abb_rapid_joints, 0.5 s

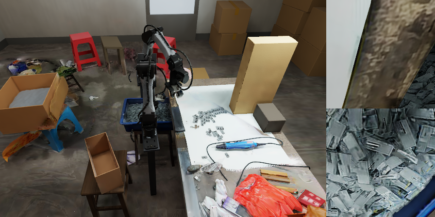R joints 83 106 47 -29 0 58, 33 -34 203, 0 4 -100, 42 -91 -3, 51. L joints -56 112 76 -56 2 18, 188 21 276, -5 1 -100, -96 -28 5, 11. Camera -40 -1077 1091, 11 76 -64, 99 -15 0
T_ROB_R: MoveAbsJ [83.0,105.8,47.0,-29.2,-0.3,57.8], vmax, fine, tool0;
T_ROB_R: g_MoveTo 50.9;
T_ROB_L: MoveAbsJ [-56.0,112.1,76.1,-56.0,2.1,17.6], vmax, fine, tool0;
T_ROB_L: g_MoveTo 11.4;

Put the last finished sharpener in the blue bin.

T_ROB_R: MoveAbsJ [83.9,100.4,38.4,-24.2,0.1,69.6], vmax, fine, tool0;
T_ROB_R: g_MoveTo 52.1;
T_ROB_L: MoveAbsJ [-57.5,93.8,54.6,-51.7,0.4,16.5], vmax, fine, tool0;
T_ROB_L: g_MoveTo 0.0;
